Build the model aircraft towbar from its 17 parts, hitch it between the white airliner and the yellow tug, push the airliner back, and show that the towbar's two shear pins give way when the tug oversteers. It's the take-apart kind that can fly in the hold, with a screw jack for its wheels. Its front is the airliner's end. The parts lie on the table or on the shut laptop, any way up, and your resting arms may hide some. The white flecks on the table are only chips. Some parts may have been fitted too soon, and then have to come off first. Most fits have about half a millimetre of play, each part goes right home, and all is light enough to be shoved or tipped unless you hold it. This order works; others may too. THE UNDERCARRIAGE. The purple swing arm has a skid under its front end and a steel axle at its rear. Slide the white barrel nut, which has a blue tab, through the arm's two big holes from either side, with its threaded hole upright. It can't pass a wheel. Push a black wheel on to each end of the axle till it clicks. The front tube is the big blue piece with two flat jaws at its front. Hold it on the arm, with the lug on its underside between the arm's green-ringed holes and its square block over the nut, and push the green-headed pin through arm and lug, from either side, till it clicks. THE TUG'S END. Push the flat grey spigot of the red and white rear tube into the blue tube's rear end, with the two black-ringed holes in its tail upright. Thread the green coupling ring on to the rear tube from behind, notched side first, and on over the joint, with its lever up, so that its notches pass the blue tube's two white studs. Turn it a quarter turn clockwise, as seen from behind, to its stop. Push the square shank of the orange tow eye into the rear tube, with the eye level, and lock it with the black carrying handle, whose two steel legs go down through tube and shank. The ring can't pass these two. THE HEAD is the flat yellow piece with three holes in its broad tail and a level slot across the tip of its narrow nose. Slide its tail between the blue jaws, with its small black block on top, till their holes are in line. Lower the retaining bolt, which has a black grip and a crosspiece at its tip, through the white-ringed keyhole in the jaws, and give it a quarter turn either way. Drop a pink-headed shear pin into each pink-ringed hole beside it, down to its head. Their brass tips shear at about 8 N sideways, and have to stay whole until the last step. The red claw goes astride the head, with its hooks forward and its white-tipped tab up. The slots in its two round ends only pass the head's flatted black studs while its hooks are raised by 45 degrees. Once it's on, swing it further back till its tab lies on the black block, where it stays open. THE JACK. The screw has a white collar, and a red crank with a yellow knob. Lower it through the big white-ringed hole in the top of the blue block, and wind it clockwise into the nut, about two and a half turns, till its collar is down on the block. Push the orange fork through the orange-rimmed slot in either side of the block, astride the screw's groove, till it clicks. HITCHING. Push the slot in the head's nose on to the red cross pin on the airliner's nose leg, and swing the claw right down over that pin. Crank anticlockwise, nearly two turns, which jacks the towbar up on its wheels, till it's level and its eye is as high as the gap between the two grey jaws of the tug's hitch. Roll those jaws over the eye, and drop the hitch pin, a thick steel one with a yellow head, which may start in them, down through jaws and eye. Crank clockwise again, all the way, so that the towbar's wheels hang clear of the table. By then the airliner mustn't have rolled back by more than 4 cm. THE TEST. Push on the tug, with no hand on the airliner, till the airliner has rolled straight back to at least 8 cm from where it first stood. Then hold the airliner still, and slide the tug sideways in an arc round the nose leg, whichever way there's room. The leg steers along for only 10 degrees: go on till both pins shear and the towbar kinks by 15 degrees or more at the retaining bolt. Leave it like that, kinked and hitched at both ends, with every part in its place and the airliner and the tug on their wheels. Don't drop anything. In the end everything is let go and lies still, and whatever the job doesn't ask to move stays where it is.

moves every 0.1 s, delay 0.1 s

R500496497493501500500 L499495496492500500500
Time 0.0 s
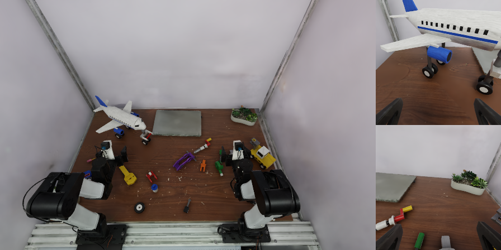C551 R558694372496513599600492505095 L409698372493520598600499507095

R501493493485501500500 L497490492485501500500
R501487491480501501500 L497483490479502499500
R501492491475502501500 L496488488474502499500
R501510487467502501500 L497508483465502499500
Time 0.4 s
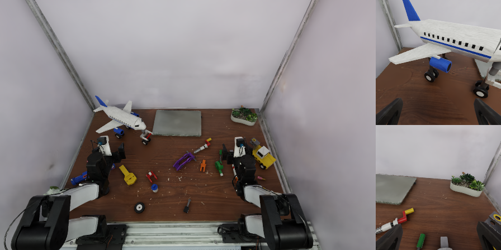C551 R558684371496519598600493505095 L408686372493526596600499508095

R502521483463503501500 L498520477461503499500
R502519480463503501500 L498518474461503499500
R502511478466503501500 L497509472463504499500
R501505477468503501500 L498502472466504499500
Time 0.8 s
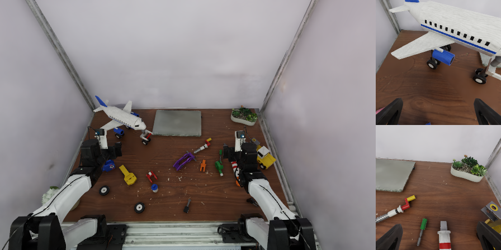C551 R559685369498545589600494505095 L406686369494552585600500507095

R501501476469503501500 L498500472467504499500
R501499476470503501500 L499503471466504499500
R501501476469503501500 L499503470465504499500
R502501475469503501500 L499499469466504499500
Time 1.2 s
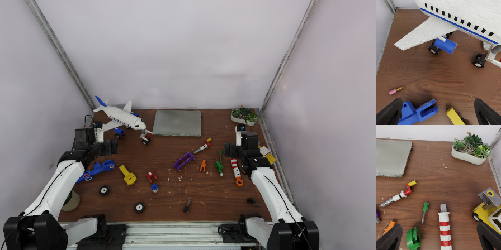C551 R559682366499567574600496504095 L405681366496573568600501505095

R502498475470503501500 L498496469467504498500
R502496474470503501500 L498495468468503498500
R501494473471502501500 L498494467468503498500
R501493472471503501500 L499493466467503498500
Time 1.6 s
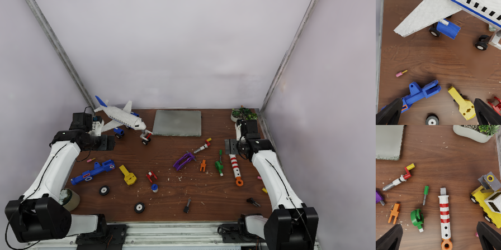C551 R559679362500584554600497503095 L404677362497589546600502503095

R502493471471503502500 L498491465467503498500
R502494473474503502500 L499495468475502498500
R501495474477502502500 L500500471482502498500
R500495475479502502500 L501502475488502499500
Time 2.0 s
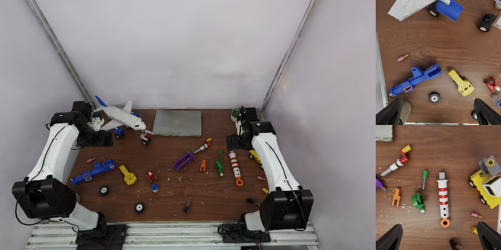C551 R560676359502595533600498502095 L403674358499597524600501501095

R499495478482502502500 L500500484493501499500
R499496482487502502500 L499499489496501499500
R499498485492501502500 L499498492497501500500
R499498488495501501500 L500498494
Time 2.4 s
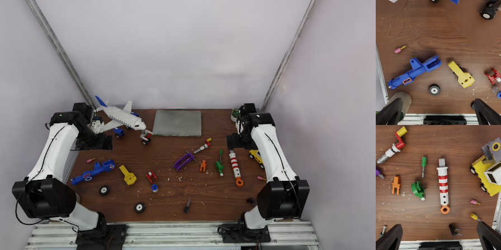C551 R560675356501598519600498501095 L403674354499598518600500501095

R499497492497501501500 L501498497
R499496494
R499496495
R499496496
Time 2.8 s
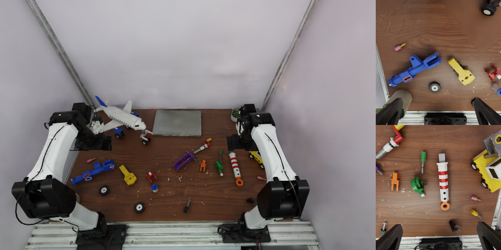C551 R560675354501599516600499501095 L403674353500599516600500500095

R499498498
hold
hold
hold
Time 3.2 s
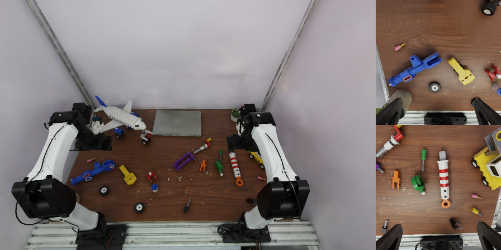C551 R560674353501599515600499500095 L403674353500599516600500500095

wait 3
L514505502501502500500
L528510504503504500500
L537514506504505501500
L539516502504504501500
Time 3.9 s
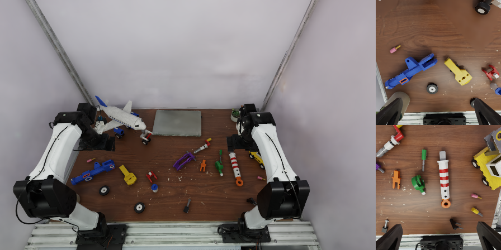C551 R560674353501599515600499500095 L409676354501599516600500495095

L536513500505502501500
L534512497506502501500
L533512494506502500481
L534513492505502500481
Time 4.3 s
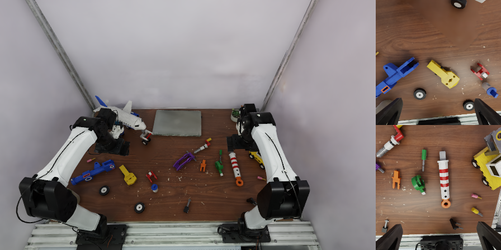C551 R560674353501599515600499500095 L423681353502599517599500486091

L533513492505502500490
L533514490505503500484
L532516487505503500484
L531515486506503500491
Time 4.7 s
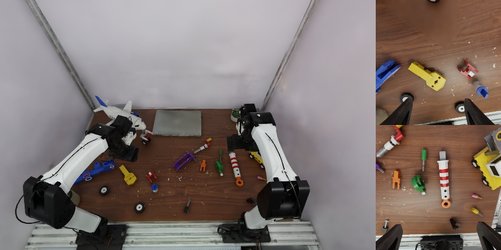C551 R560674353501599515600499500095 L437688347504598518597500476061

L530514484506502499484
L529514483506502499484
L527514482506502498492
L526515480506503498485
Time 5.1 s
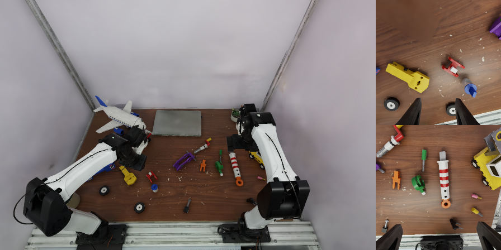C551 R560674353501599515600499500095 L446692341506598519595500469045

L525515479506503498485
L524514479506502498492
L515509488505500498500
L509508490504499498500
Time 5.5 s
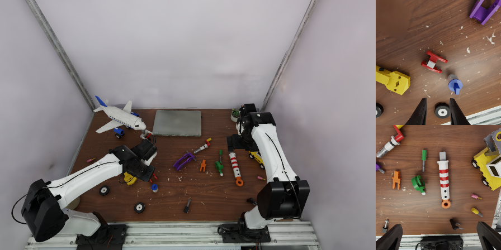C551 R560674353501599515600499500095 L457698331509597520591500459031

L505507490504499499500
L504508487503500500500
L504508487503501500500
L502507491
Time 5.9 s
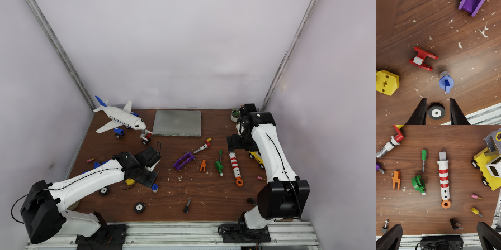C551 R560674353501599515600499500095 L459700327510597521590500457031

L501506493503499500500
L500504494503499500500
L500504495502500500500
L499504494
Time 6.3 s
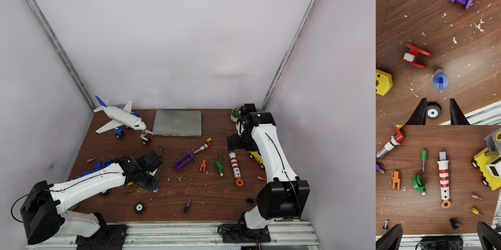C551 R560674353501599515600499500095 L460702325511597521589500455031

L499505494
L499504495
L497503498
L497501501503498500500
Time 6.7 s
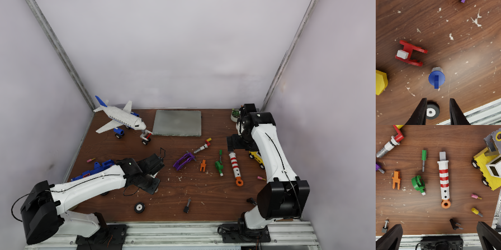C551 R560674353501599515600499500095 L461703323511597520589500454031

L496501501503498500500
L496501501503498500500
L496501501503498500500
L497501501
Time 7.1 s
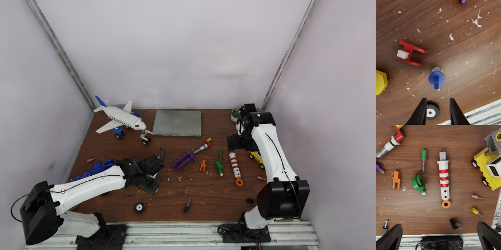C551 R560674353501599515600499500095 L461703323511597521589500455031

L498500501
hold
hold
hold
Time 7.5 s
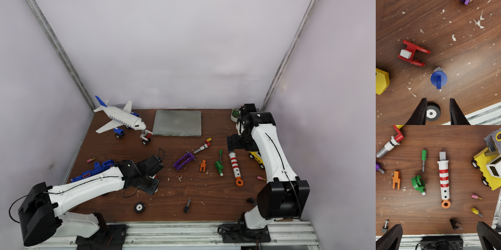C551 R560674353501599515600499500095 L460703323511597523590501456031

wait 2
L504507504500502499500
L506512507500503498500
L507514508500504498500
L506516507499504499500
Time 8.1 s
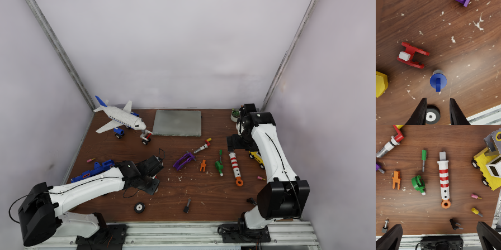C551 R560674353501599515600499500095 L461704324512596524589500455031

L505517506498504499500
L504516504498503500500
L503515503498503500500
L502514501497503500500
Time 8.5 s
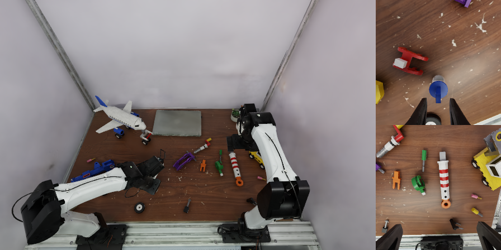C551 R560674353501599515600499500095 L462708325513596525589500454031

L501514500497502501500
L499514500496502502500
L500512499496502502500
L500510499497502501500
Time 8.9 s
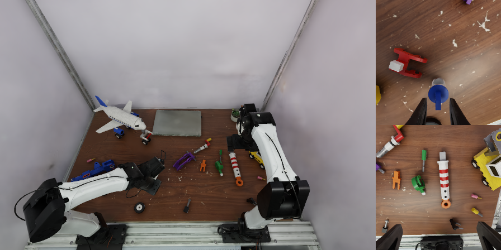C551 R560674353501599515600499500095 L462711326512596524588501453031

L500508499497501501500
L500507499497501501500
L500506499497501501500
L500506499497501501500
